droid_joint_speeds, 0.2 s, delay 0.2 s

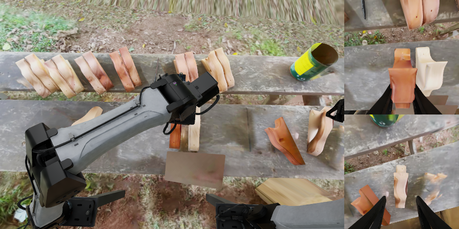R joints -44 110 91 -57 -7 -28, 317 -579 113, 26 -9 -96, -27 -96 1, 61. L joints -53 130 118 -70 -11 -49, 314 -60 87, 24 2 -97, -6 -100 -3, 34. Camera 114 -57 630, 35 2 -94, 4 -100 -1

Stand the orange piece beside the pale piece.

[0.00, 0.06, -0.19, 0.22, -0.01, -0.02, 0.35, 0.01, -0.01, -0.05, 0.04, 0.00, 0.01, 1.00]
